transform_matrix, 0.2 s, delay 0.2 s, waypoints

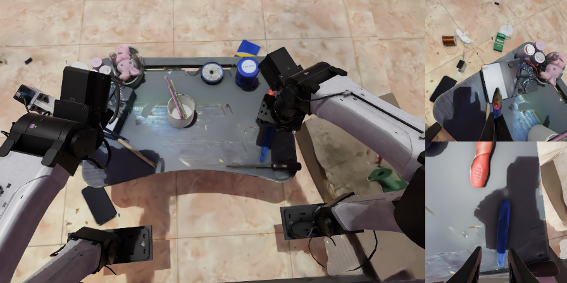R 266 -175 329, 7 -1 -100, -43 -90 -3, 31. L 283 269 433, 47 35 -81, 77 -61 18, 5. Camera 64 30 966, 25 -6 -97, -12 -99 3
right matrix: 0.902 -0.426 0.074 0.266 -0.426 -0.905 -0.007 -0.175 0.070 -0.025 -0.997 0.329; gripper: 0.031
left matrix: 0.428 0.771 0.472 0.283 0.709 -0.610 0.354 0.269 0.561 0.183 -0.808 0.433; gripper: 0.005

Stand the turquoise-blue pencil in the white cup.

right matrix: 0.904 -0.427 0.001 0.258 -0.427 -0.904 -0.003 -0.180 0.002 0.002 -1.000 0.331; gripper: 0.032
left matrix: 0.521 0.633 0.572 0.310 0.554 -0.761 0.338 0.205 0.649 0.141 -0.747 0.459; gripper: 0.000
